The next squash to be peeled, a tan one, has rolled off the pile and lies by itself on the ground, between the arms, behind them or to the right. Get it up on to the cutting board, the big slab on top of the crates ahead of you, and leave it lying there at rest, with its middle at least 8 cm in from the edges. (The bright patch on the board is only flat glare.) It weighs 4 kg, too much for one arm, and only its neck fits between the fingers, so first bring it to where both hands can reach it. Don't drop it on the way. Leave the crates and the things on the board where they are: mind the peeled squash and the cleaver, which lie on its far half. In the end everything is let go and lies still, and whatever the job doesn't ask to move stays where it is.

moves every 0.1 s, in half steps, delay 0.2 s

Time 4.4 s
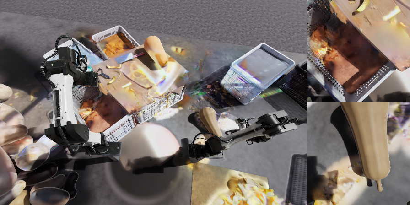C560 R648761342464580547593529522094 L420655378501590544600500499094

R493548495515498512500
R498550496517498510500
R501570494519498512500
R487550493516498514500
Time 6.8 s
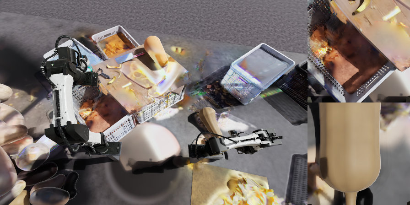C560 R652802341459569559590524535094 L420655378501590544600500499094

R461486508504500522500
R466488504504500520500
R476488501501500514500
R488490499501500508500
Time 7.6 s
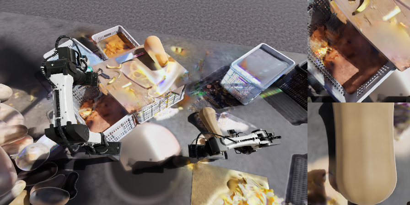C560 R647800342452563562588532535094 L420655378501590544600500499094

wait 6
R499514508
R498530518
R491542527
R487554533
R484556536
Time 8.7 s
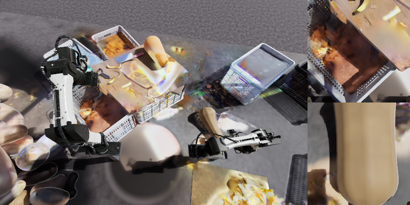C560 R646801343452563561587532537094 L420655378501590544600500499094

R486554540
R495540531
R491532531
R493526531
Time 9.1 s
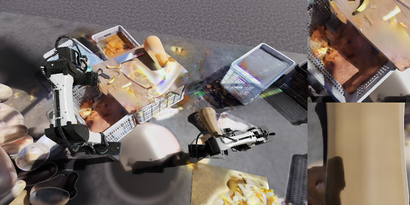C560 R643807347451563560587532538094 L420655378501590544600500499094

R491526531
R491524525
R490520521500506502500
R490516517500506502500
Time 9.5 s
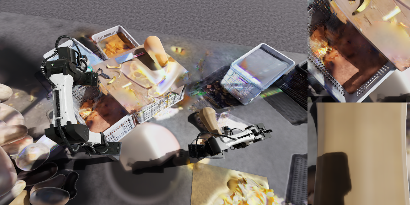C560 R642809352451563560587531538094 L420655378501590544600500499094

R490514519500506502500
R488514519
R488512521
R492510521
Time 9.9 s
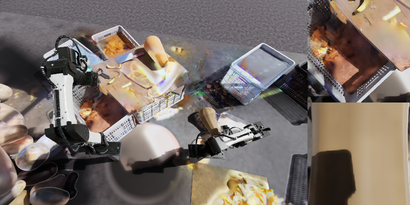C560 R641810355451563560587532538094 L420655378501590544600500499094

R496508517
R497506512
R497506512
R497506512
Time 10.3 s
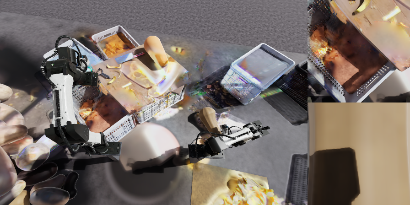C560 R640810356451564560587533536094 L420655378501590544600500499094

R499506512
R497506512
R499506512
R497506512
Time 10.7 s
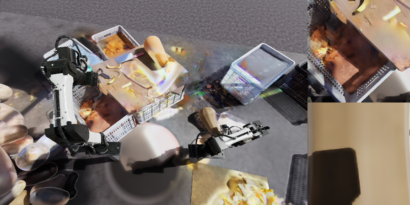C560 R640810356451564560587533536094 L420655378501590544600500499094

R497506510
R495506511
R495506511
R497506510
R497506512
R497506512
R497504510504500498460
R497504510504500498460
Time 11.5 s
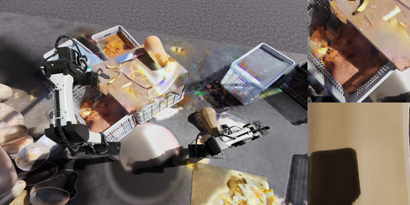C560 R640810356452564560588533535094 L420655378501590544600500499094

R495506511504502500460
R495506511504502500460
R495506511504502500460
R497506510
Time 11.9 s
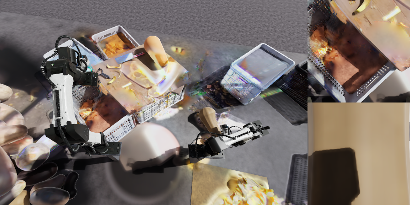C560 R640810356452564560587533536089 L420655378501590544600500499094

R497506510
R497506510
R495506511
R497506510
R495506511
R497506510
R495506511
R497506510
R495506511
R497506510
R497506510
R495506511
R498488520511506505490
R501470530517508508490
R506452538522512514490
R509436547528514517490
R506418554515512512490
R502402560505510506490
R503386568490508501490
R508374576482502498490
R507370584479502496490
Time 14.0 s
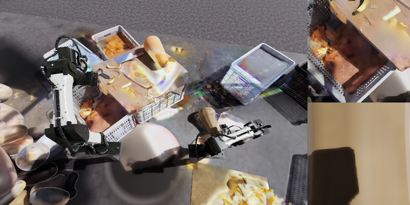C560 R638809356455568558589532532089 L420655378501590544600500499094

R503372588479502496490
R487384584484510498490
R474396579488518497490
R458408575496532496490
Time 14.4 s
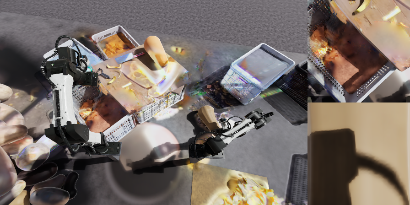C560 R637798359460583539591532525089 L420655378501590544600500499094

R448420576502540496490
R446430578507542493490
R444436582509542493490
R442444576508540495490
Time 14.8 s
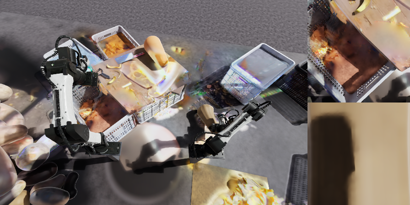C560 R629790361470591529595531503089 L420655378501590544600500499094

R437450571508538495490
R432458559504536500490
R429462552504534502490
R449464550508522503490
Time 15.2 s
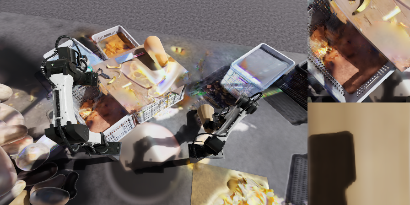C560 R617787361480595525594526477089 L420655378501590544600500499094

R442466540507522505490
R431468529501524506490
R443468528503516506490
R434468523499518506490
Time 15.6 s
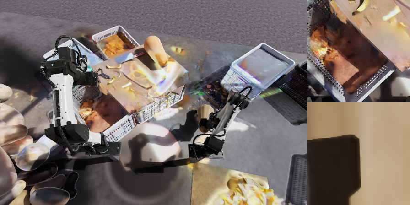C560 R608787363486597521589522459089 L420655378501590544600500499094

R421470518497522506490
R414470525496526504490
R410472527496526502490
R413472531500526504490
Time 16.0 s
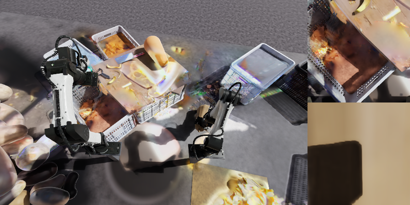C560 R600787365494598519583516446088 L420655378501590544600500499094

R415472537505524506490
R416472547507522505490
R417472557508520503490
R418474563512520501490
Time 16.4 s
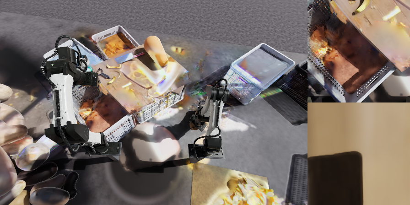C560 R590787368503599517574509433088 L420655378501590544600500499094

R414474565514518501490
R408476564516514500490
R406478560516512500490
R405482550516508498490
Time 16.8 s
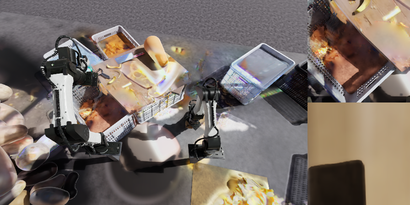C560 R582787371510598514564505424088 L420655378501590544600500499094

R404486548518506498490
R406486542518502500490
R405486538518500502490
R407484534519498504490
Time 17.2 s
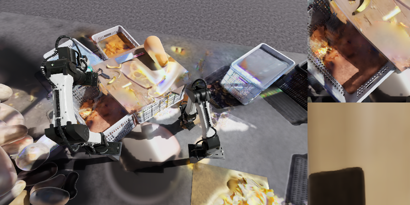C560 R572789370517598513559500420088 L420655378501590544600500499094

R407484530519496504490
R410484523517492504490
R412486519515492505490
R413486515515490505490
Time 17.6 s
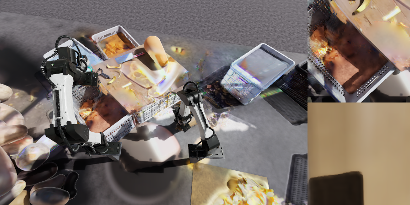C560 R564791367520597513559498419088 L420655378501590544600500499094

R413486511513490505490
R414486507513488507490
R414486503511488507490
R417488499509488507490
